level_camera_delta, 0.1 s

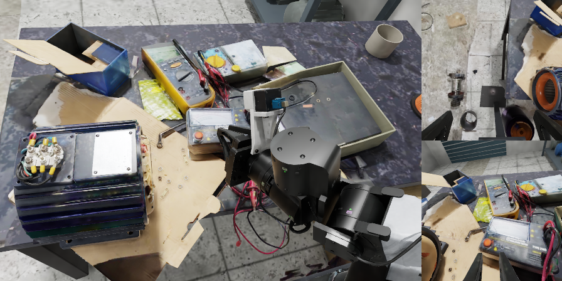R 85 425 278, -47 39 79, 88 19 43, 20. L -386 252 145, -12 89 45, 97 0 25, 95. Camera 555, 11 85 52, 99 -13 0

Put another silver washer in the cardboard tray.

R459539453493485487501 L500500500
